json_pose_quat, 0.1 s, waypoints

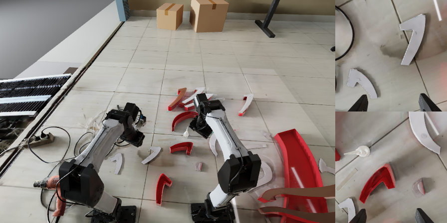R 318 -194 203, 21 -5 -98, -66 -74 -10, 57. L 290 138 176, 16 -9 -98, -49 -87 0, 59. Camera -119 -8 854, 67 -3 -74, -4 -100 1
{"right": {"position": [0.318, -0.194, 0.203], "rotation": [0.016, -0.928, 0.357, -0.105], "gripper": 0.057}, "left": {"position": [0.290, 0.138, 0.176], "rotation": [0.024, 0.963, -0.252, 0.088], "gripper": 0.059}}

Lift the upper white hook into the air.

{"right": {"position": [0.326, -0.179, 0.175], "rotation": [-0.022, -0.882, 0.462, -0.087], "gripper": 0.056}, "left": {"position": [0.296, 0.104, 0.143], "rotation": [0.015, 0.949, -0.311, 0.051]}}
